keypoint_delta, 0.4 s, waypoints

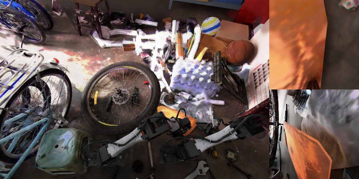R 458 1022 339, -65 42 63, 52 85 -4, 72. L 299 1070 267, 29 95 -13, 37 -23 -90, 0. Camera 1089, -1 84 54, 100 1 0

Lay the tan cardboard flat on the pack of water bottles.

R484512521504506500495491501 L500514500502500502502500502
